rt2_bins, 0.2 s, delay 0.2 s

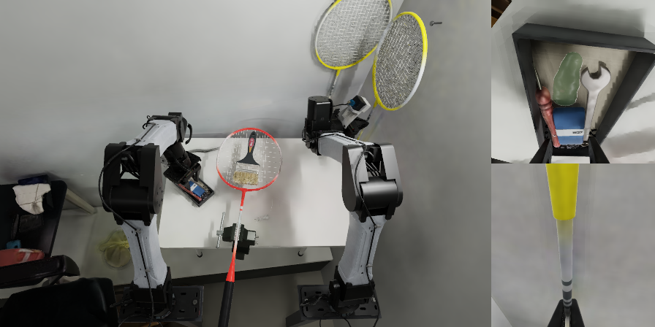R 476 -351 171, 29 -95 -13, -95 -30 0, 6. L 342 181 38, -14 -20 -97, 80 -59 1, 34. Camera -98 39 859, 53 -3 -85, -2 -100 3

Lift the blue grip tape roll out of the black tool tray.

0 128 128 128 128 128 128 255 128 128 127 128 128 128 160
